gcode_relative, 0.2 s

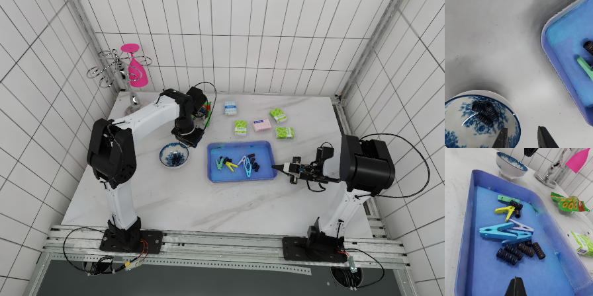R 285 -193 52, 26 95 -18, 88 -15 46, 0. L 337 130 115, 9 -4 -100, -47 -88 0, 26. Camera -176 -15 833, 57 3 -82, 5 -100 -1

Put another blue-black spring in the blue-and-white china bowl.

T2 G91 G1 X1.8 Y-27.5 Z-4.2 A-0.1 B0.5 C-1.1 S25.5
